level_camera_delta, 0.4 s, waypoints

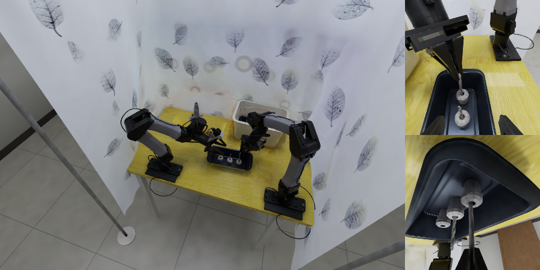R 219 887 693, -47 85 -22, 38 -3 -93, 6. L 113 853 694, 90 34 -29, -30 0 -95, 59. Camera 998, 0 73 68, 100 0 0

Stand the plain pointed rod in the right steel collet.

R502507500501499503494 L500500500500500500501
